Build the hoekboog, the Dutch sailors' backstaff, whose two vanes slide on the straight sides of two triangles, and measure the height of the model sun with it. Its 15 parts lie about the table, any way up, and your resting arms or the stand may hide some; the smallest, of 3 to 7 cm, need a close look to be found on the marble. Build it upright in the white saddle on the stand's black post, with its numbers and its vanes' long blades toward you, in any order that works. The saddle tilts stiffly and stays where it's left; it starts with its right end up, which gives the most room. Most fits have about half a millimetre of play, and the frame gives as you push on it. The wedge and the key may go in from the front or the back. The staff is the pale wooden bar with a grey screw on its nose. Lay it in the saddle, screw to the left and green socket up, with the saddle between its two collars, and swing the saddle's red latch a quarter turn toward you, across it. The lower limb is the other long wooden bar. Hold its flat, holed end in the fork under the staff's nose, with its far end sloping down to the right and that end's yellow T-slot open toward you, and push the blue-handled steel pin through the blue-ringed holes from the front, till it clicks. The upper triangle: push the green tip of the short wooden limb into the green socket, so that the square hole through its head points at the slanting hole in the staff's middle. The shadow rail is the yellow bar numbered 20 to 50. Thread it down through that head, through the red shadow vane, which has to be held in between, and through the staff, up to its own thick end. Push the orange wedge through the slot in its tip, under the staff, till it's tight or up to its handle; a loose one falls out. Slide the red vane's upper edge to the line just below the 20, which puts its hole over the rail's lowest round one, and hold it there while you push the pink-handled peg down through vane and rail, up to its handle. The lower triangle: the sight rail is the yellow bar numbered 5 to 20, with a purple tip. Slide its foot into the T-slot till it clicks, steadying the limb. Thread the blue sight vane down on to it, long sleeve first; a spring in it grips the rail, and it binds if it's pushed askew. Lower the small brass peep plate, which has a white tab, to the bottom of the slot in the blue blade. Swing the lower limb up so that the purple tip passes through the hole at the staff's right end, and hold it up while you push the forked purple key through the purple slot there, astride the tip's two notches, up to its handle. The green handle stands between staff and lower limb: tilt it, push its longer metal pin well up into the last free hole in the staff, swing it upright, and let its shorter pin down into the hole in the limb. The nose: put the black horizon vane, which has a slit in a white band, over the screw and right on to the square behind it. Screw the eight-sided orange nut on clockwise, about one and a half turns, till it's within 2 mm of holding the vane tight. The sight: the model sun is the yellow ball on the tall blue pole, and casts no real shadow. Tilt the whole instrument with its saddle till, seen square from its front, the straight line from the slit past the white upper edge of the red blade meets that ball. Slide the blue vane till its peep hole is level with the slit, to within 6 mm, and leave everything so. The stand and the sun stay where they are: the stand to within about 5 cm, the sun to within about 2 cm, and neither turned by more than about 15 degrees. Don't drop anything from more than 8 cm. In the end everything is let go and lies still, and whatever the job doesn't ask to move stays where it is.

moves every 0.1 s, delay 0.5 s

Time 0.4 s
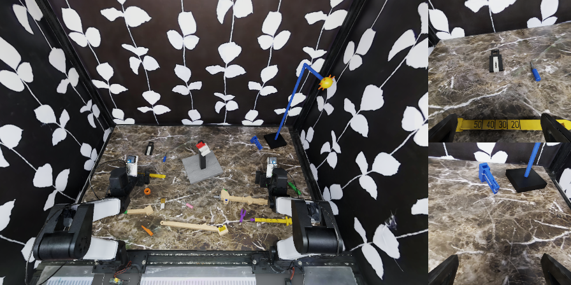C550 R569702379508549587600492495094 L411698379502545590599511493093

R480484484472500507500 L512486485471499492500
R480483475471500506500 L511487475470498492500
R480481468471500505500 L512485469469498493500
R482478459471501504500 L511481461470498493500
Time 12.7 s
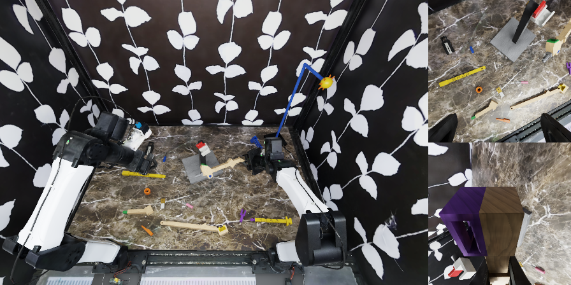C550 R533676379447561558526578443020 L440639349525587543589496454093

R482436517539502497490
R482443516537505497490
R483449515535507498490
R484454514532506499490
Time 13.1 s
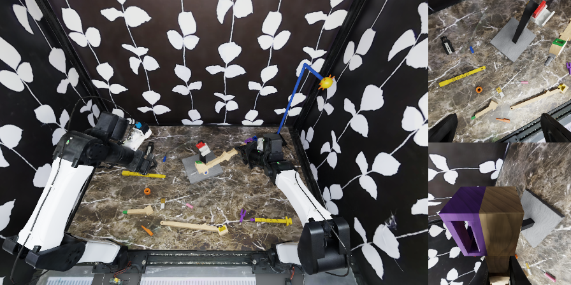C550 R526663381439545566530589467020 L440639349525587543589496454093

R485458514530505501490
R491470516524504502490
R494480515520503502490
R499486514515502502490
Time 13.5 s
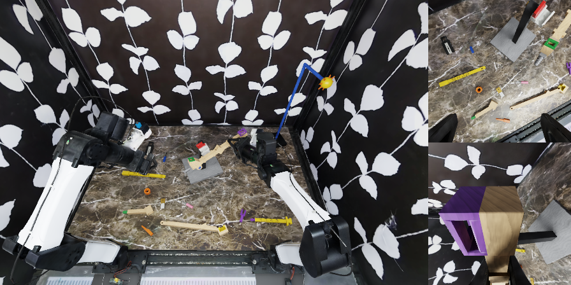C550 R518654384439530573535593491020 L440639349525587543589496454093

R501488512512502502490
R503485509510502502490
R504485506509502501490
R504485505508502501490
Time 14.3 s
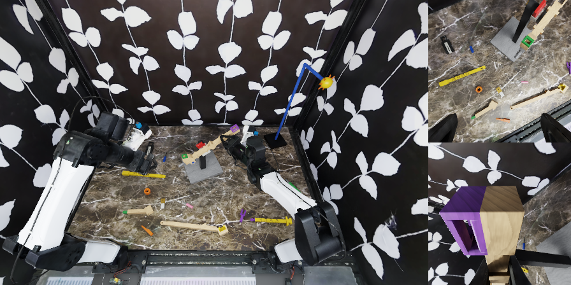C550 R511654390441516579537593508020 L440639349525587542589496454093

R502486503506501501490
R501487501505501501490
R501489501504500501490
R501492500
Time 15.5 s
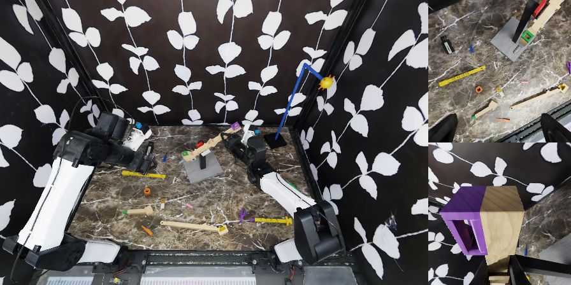C550 R512651391442511581537592514020 L440639349525587542589496454093

R500497499
R499497499
R499497499
R499497499
R499497499
R499497499
R500497499
R500499500
hold
R500502500
R500503500
R500502500
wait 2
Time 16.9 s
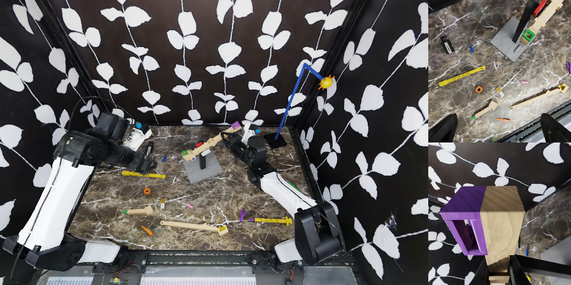C550 R512650391442510580537592515020 L440639349525587542589496454093

hold
hold
R501502502
R502502503
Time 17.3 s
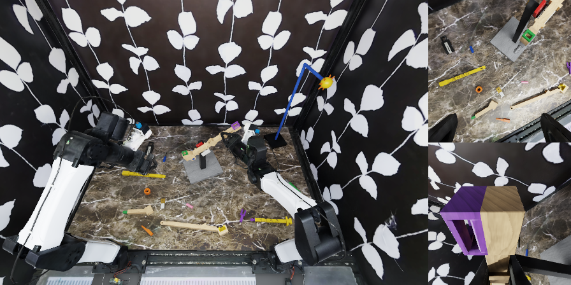C550 R512650391441511580537592515020 L440639349525587542589496454093

R503503505500500501490
R503503506
R502503505
R500503504
R499503504
R499503504
R499503504
R500503504
R500502503
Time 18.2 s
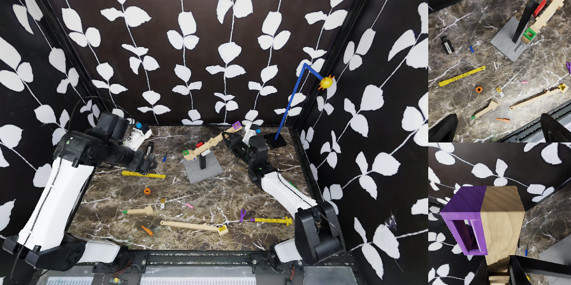C550 R513650391442511580537592514020 L440639349525587542589496454093

hold
hold
hold
hold
hold
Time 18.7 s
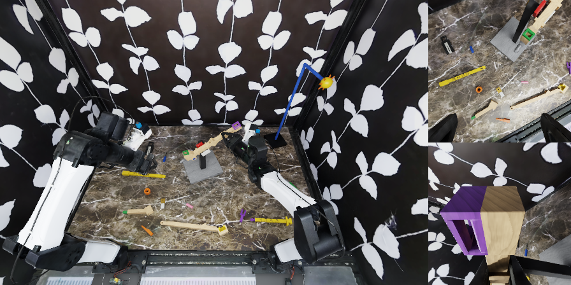C550 R512651392441511580536592514020 L440639349525587542589496454093

hold
R501503501
R501504501
R502505501
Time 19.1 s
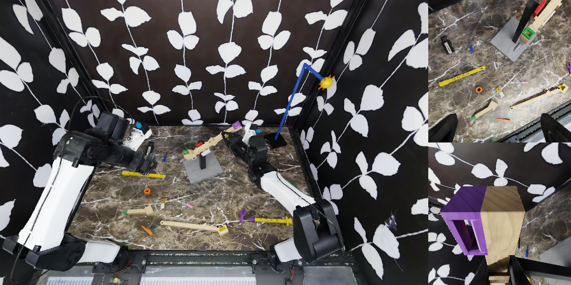C550 R512651392441510580536592515020 L440639349525587542589496454093

R502506501
R502507500
R502509500
R503511500
R504512500
R504514500
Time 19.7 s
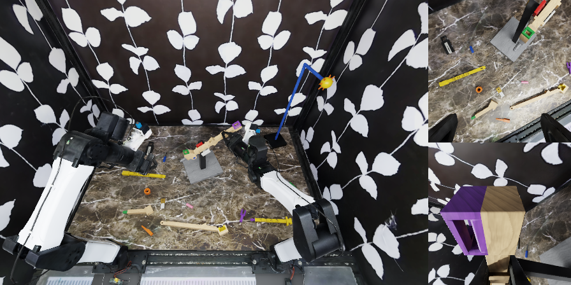C550 R513651393441510580536592515020 L440639349525587542589496454093

R505515499
R506516500
R506517500497501499490
R505516500497501499490
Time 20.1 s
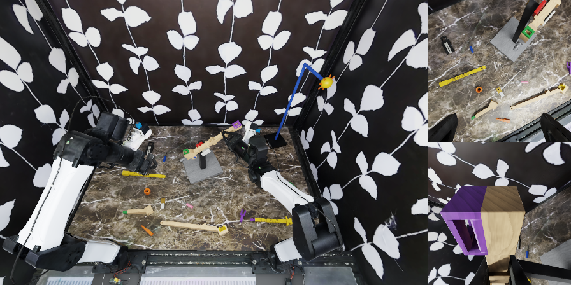C550 R513651393441509580535592516020 L440639349525587542589496454093

R505515499497502499490
R504515499497502499490
R504514499497502499490
R504514499497502499490
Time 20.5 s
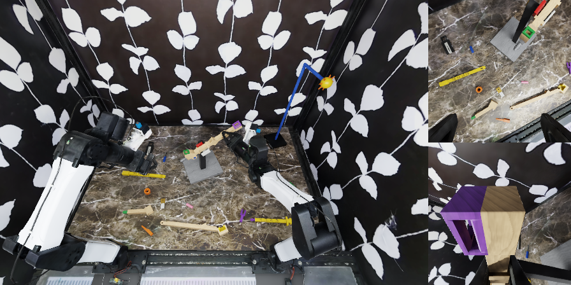C550 R513651393440508580535592517020 L440639349525587542589496454093

R504514499497502499490
R503513499497501499490
R503512499497501498490
R503510500497501498490
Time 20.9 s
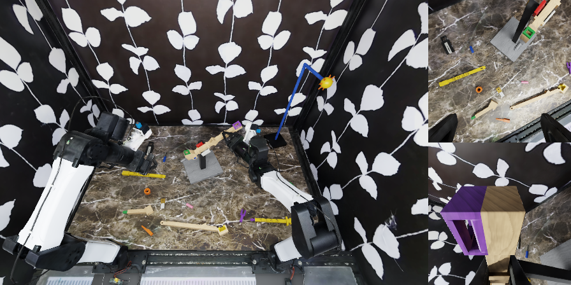C550 R513652393440508579534592517020 L440639349525587542589496454093

R501506500
R500503500
hold
hold
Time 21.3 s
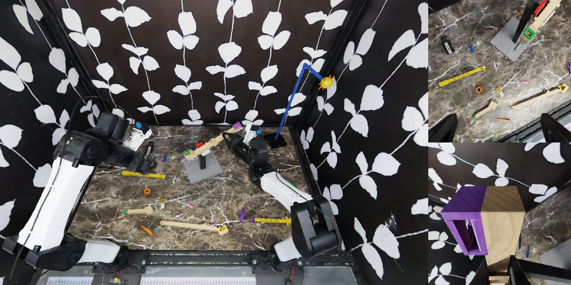C550 R514653393440508580534593517020 L440639349525587542589496454093

hold
hold
hold
hold
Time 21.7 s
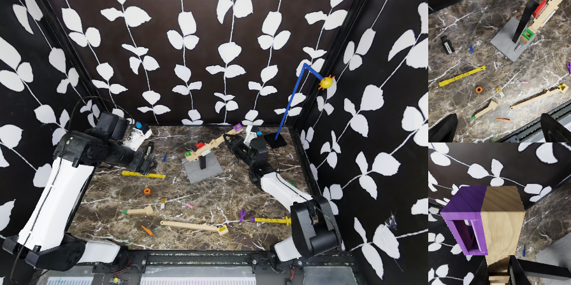C550 R514655393441510580535593514020 L440639349525587542589496454093

R499498500
R500497500
R500497500500500501519
R500497500500500501519
R500497500500500501516
R499497500
R500497500
R500497500
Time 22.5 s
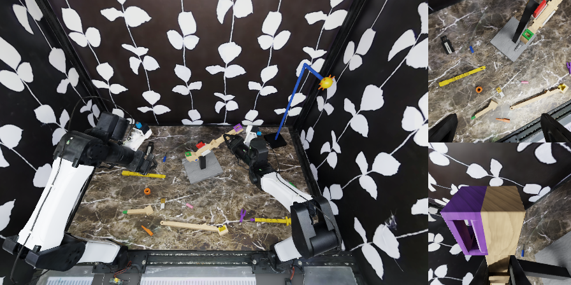C550 R515655393441511580536592514020 L440639349525587542589496454093

R500497500
R499497500
R499497500
R500497500
R500497500
R499497500
R500498500
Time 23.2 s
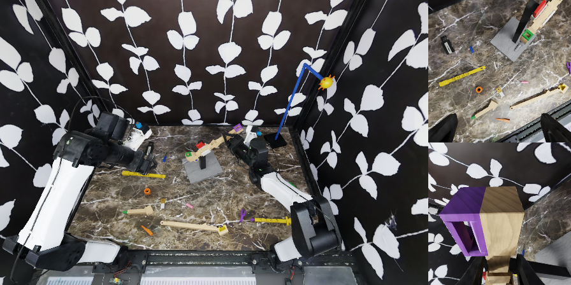C550 R515655393441511580535593514037 L440639349525587542589496454093

hold
hold
hold
R501499497 L504499506499493496491
R502498494499499500500 L507498513498485491491
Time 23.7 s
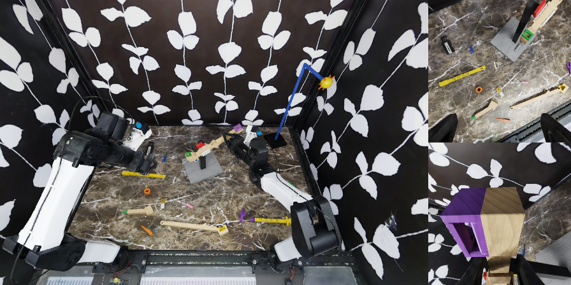C550 R515655393441510580535593513037 L440639349525587542589496454093

R506497486500499500500 L515497525496475484479
R511495478502498499500 L522495535494467479483
R515495472507496496500 L529494542493463475475
R516497471511494492500 L533493546493460472483
R513500475519491486500 L535495545492459471475
R510500479526489482500 L536495544492459471483
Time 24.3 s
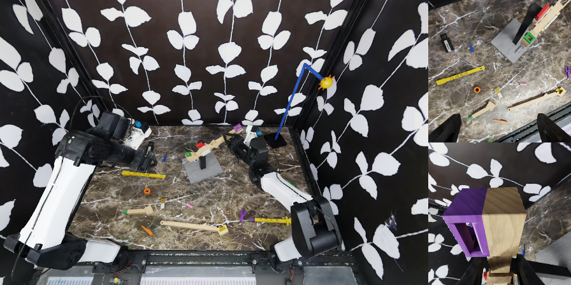C550 R515655393441511580535593513037 L441640351525587542592492461081

R509503482531487478500 L537497542492461471475
R509504483534486475500 L536498541491461471483
R509505483537484473500 L535499539492463472478
R509510484538484472500 L536500538493465472486
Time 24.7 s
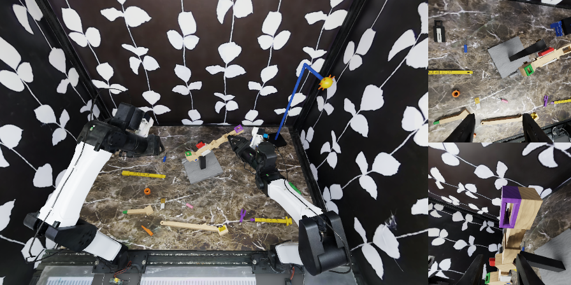C550 R520651386440507580537591520037 L449641364528585544596471495049

R510517484537483471500 L535503533494468474488
R511520483537483471500 L533504531496471475500
R512520483537483471500 L531506526496473477500
R512521483536483472500 L529510521496475479500
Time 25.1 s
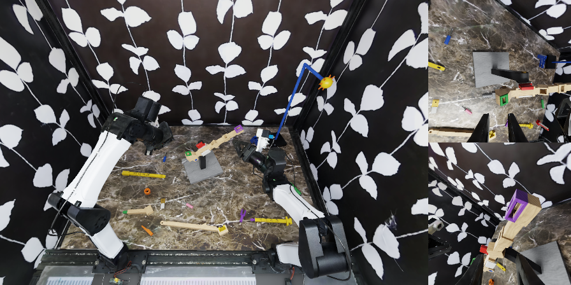C550 R525651382433500574550573546037 L460644376532583546580450533017

R512521485531485475500 L525516516495479482500
R513519488527487478500 L523520512495483485500
R510512494520492484500 L516517508496488491500
R509507499512495490500 L511513505497492495500
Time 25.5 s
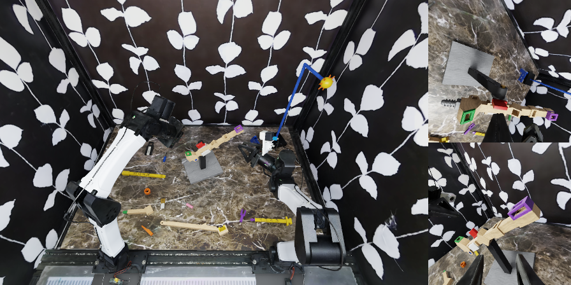C550 R531654380423495564558539572037 L470647385537578550554438557000

R504508499505497495500 L507506503498495497500
R502510500 L504506502499497499500
R500511500 L503506502
R500510500 L502506501
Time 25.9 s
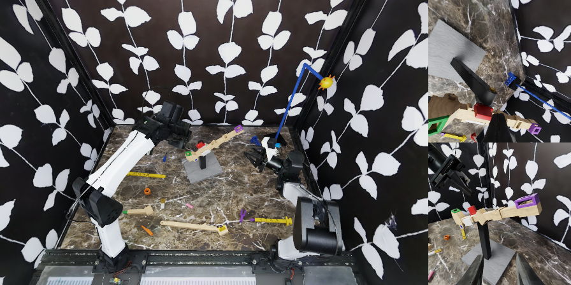C550 R537658377416497554554502584037 L477652389539575553532435569000

R500510500497500500500 L502505501
R500510500497500500500 L502505501
R500509500497500500500 L502505501
R500508500497500500500 L501504501
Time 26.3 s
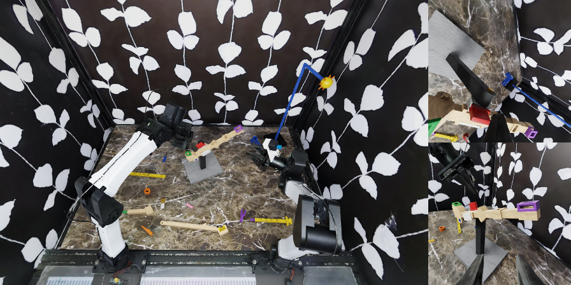C550 R538657377414497551551490585037 L479653389540574554527435571000

R500506500 L500502500
R500504499
R500503499
R500502499
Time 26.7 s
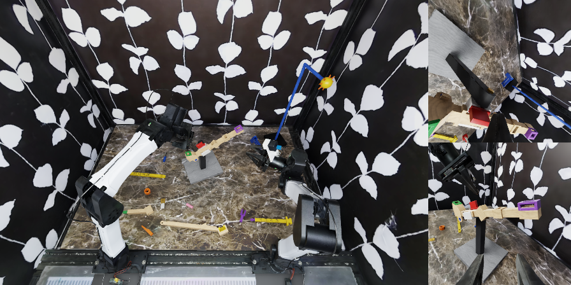C550 R538658377414498551551489585037 L479654389539575554526435571000

hold
hold
hold
hold
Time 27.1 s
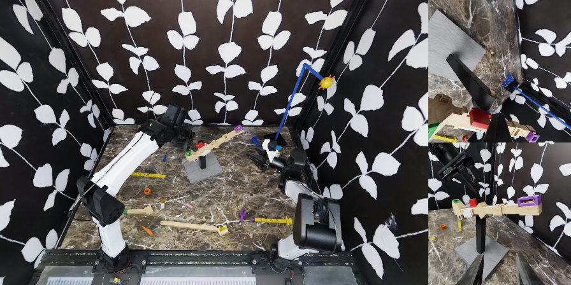C550 R538659377414499551551491585037 L480655390539575554526435572000

hold
hold
L503502503501500499500
L507504507502499499500
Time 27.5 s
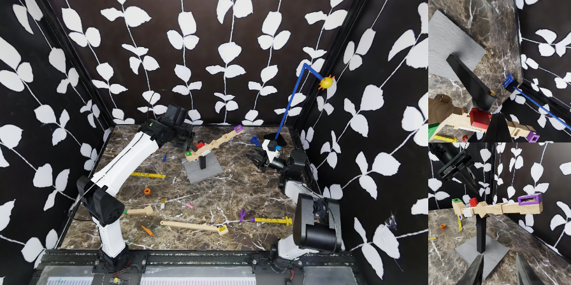C550 R538660377414499551551492586037 L480655390539575554526435572000

L510510509
L513514511
L511517510
L508517508499499501500
L506509502
L506503497
L508499494
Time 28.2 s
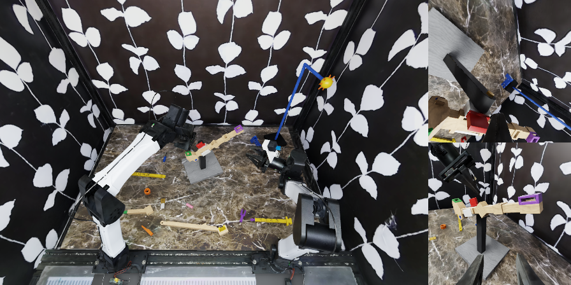C550 R538660377414499551551492586037 L481656391539574555526434571000

L509497494
L510496491
L512496488
L513496484
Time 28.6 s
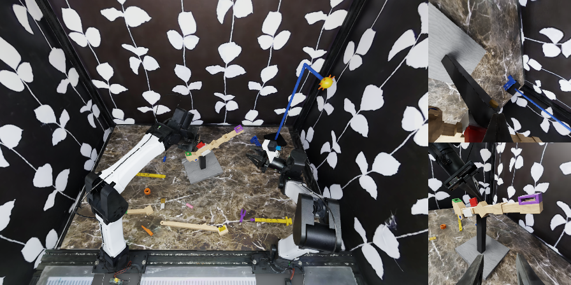C550 R538660377414499551551492586037 L484661392538575554526435572000

L513497480498502498500
L513498477498503498500
L511498476497503498500
L506499477497503499500
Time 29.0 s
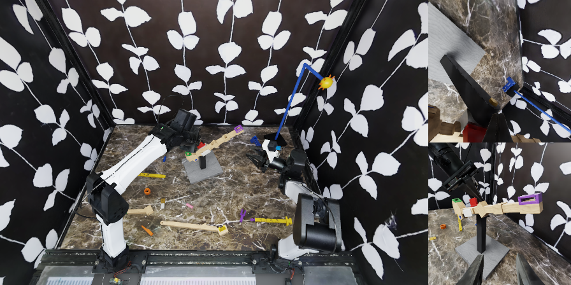C550 R538660377414499551551492586037 L485661392535575556525434571000

L500498480497502499500
L497498483
L496499484497501500500
L494501485497501500500
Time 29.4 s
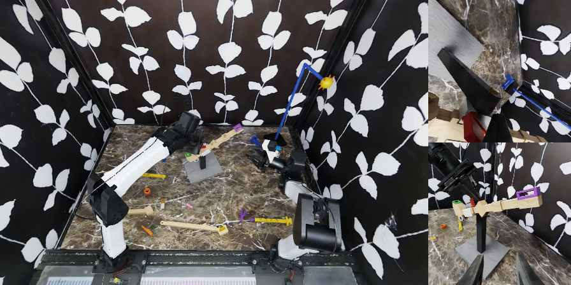C550 R538660377414499551551492586037 L489661389536574557525433570000

L497500487497501501500
L499499488496502501500
L500499489496502502500
L500499489496502501500
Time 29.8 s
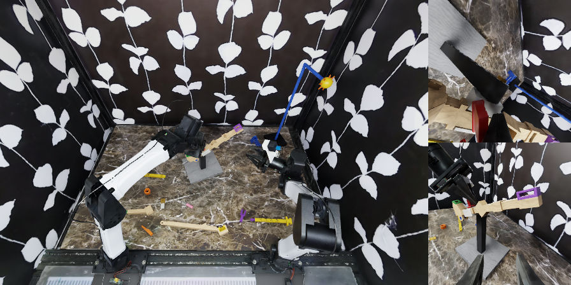C550 R538660377414499551551492586037 L490661385538573557525433570000

L500500490496502501500
L499500491496501501500
L499500491496501501500
L499500491496501501500
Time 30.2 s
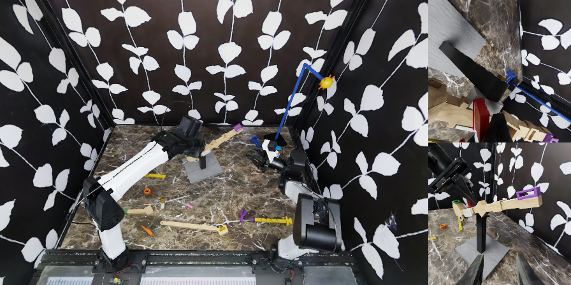C550 R538660377414499551551492586037 L490661385538572557524432570000

L499501492496501501500
L499501495497501501500
L499502497
L499502498
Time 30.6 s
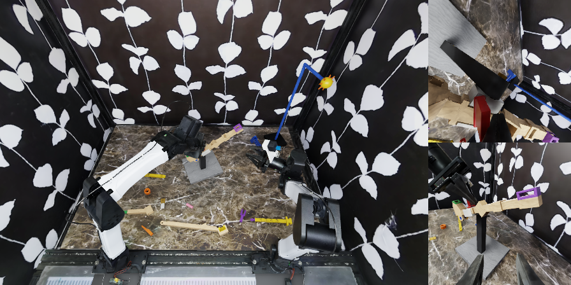C550 R538660377414499551551492586037 L490661384538573557525433570000

L500503499
L500503500
L500503500
L500503500
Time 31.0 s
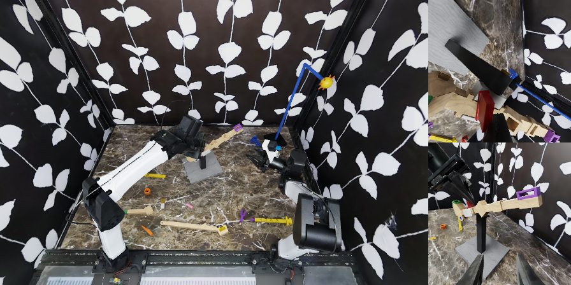C550 R538660377414499551551492586037 L490660383538574555525434571000

L500502500
L500503500
L500502500
L500502500
L500502500
R494494500500497501492 L498499497
R488489500500495501492 L497496494499501501500
R474474500502490502482 L495489492500502501500
R463460501504486502486 L493481491502503501500
R453450499506482502483 L491474494508505501500
R451448496506482502490 L490468497514507501500
R452451493503483503491 L487466500519509502500
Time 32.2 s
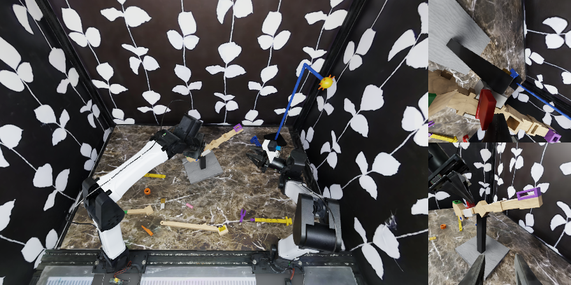C550 R538659377414499551551491586032 L490660382538575554526435572000

R453454491501483503500 L486466504522510502500
R456458496494487504500 L486469508524510502500
R458461501488491504500 L487469511526510501500
R463470515476500505500 L485468513526510501500
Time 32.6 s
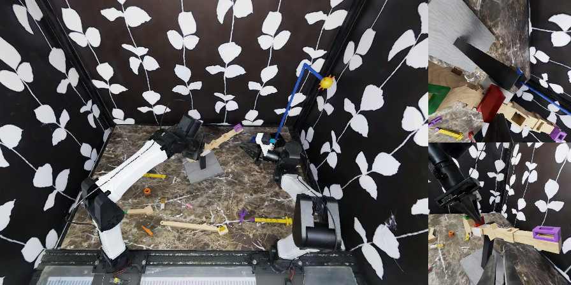C550 R527647377407494537538484591006 L489660380538577551530438572000

R467479528466507506500 L485465514527510500500
R473492541456515505500 L486462514529510500500
R477502547451519504500 L487463512529511500500
R480508546449522502500 L487461512531513501500
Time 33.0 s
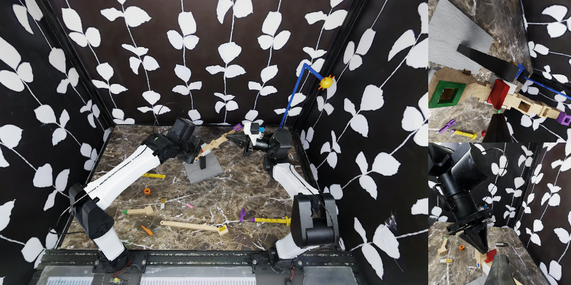C550 R511631373402490519521478595000 L485659376539575553541434562000

R482512542450523501500 L486459513532514501500
R484518535451524500500 L484457511536517503500
R486523530451525498500 L484455510540519504500
R489528523452526496500 L481454507544523505500
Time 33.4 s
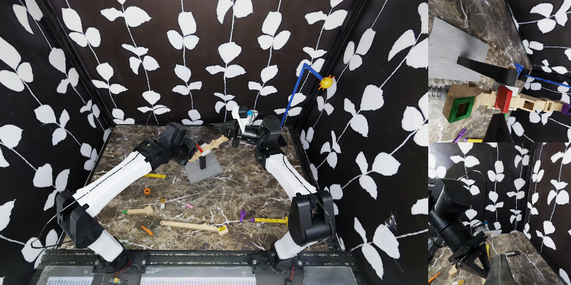C550 R501623379403490523522503597000 L481659376542569559551428548000

R492530518453528494500 L479452505548525506500
R497534509456529492500 L477452502550527507500
R500536502458529491500 L477452499552529508500
R504541496461528489500 L476452497553530509500
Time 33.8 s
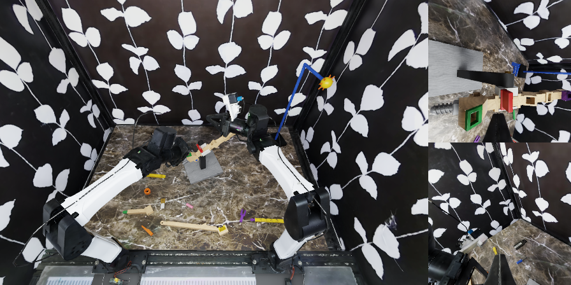C550 R494623390409503542539543581000 L475658376547561564561425526000

R507544492463527488500 L476454494554530510500
R510547487466526487500 L476456491554530510500
R512547484469525486500 L476459488555530511500
R513543481473523485500 L474461486555530512500
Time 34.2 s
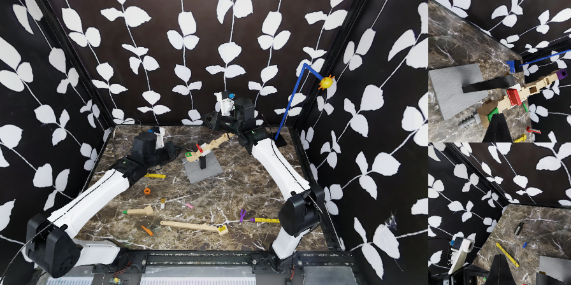C550 R490629394421527555556569546000 L466656376559546567568428490000

R514537480477521485500 L473465485554530513500
R514529481482518486500 L473471487551529513500
R513523483486516487500 L473480488548527513500
R508514488491511490500 L474480492543523511500
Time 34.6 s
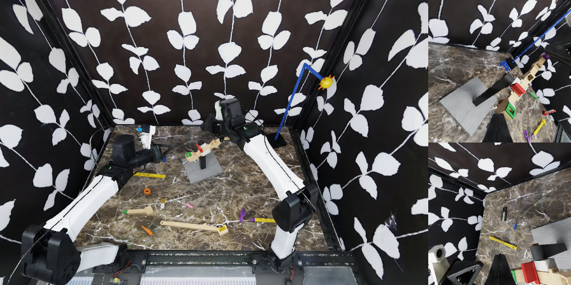C550 R489640391438554557570571508000 L456654376572530562566443451000

R503506492496507493500 L475475494540518510500
R502502496498505496500 L481473498533512508500
R502500498500503497500 L485477501524506506500
R501499500500503498500 L491482501517503505500
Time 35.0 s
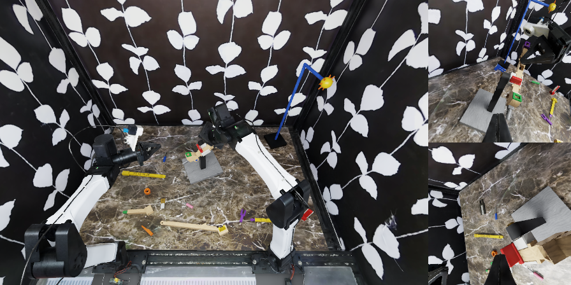C550 R491651386456573552577561480000 L445651375584516551553472420000

R501499500500502498500 L494485500514501504500
L495486500512501503500
L496486500511500502500
L495486500511500502500
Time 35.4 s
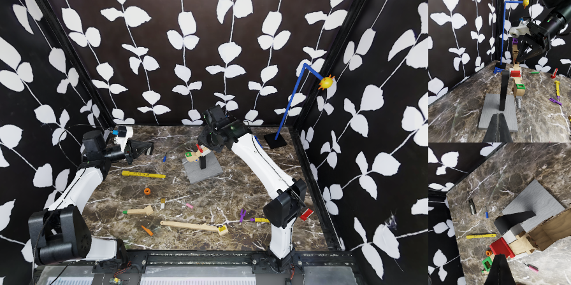C550 R492653383463578550579555472000 L438649375591510541542496409000

L495486501511500502500
L496487501510500502500
L498489500508500502500
L499491500506500502500
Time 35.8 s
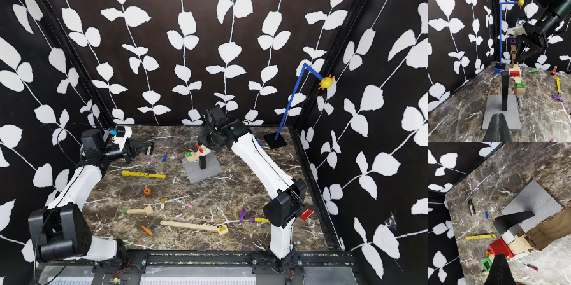C550 R493653383464579550579555471000 L437648375591509539540501408000

L500494499504500501500
L500496499
L500498499
hold
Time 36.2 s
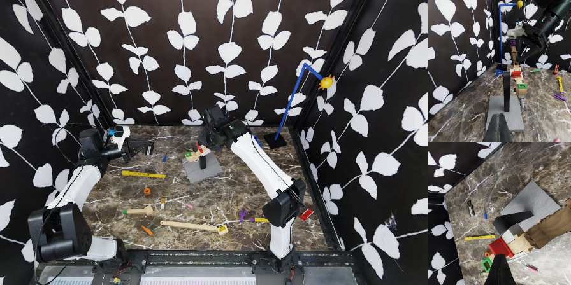C550 R493653383465579550579554471000 L436646375591508540540506408000

hold
hold
hold
L500502499
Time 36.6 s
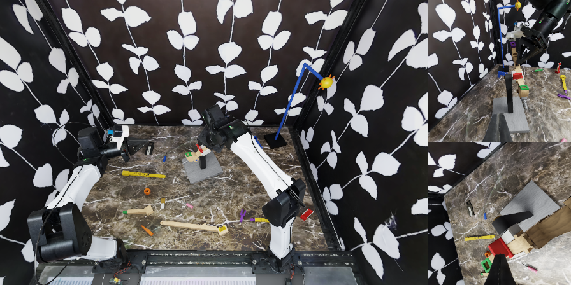C550 R493653383465579550579553471000 L436645375591507540539511409000

L500502500
R497502504501500501500 L500502500
R495505507502499502500 L500502500
R493512510502499502500 L500502500
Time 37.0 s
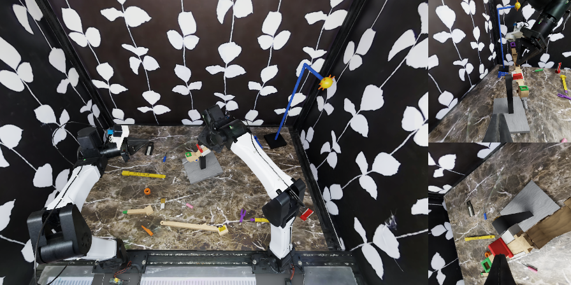C550 R493653383465579550579553471000 L436644375591507540539512409000

R492519511 L500502500
R494521508 L500502500
R495517505500499500500 L500502500
R495512500 L500502500
R495508495 L500502500
R494508491 L500502500
R495504490 L500502500
